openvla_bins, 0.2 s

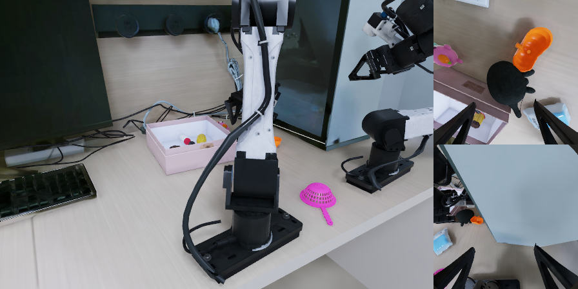R 370 -178 765, -47 22 85, 82 -26 52, 92. L 83 -48 837, -10 84 53, 72 43 -54, 89. Camera 377, 0 -91 -41

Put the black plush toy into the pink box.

128 128 128 128 128 128 255 129 134 133 125 127 129 247
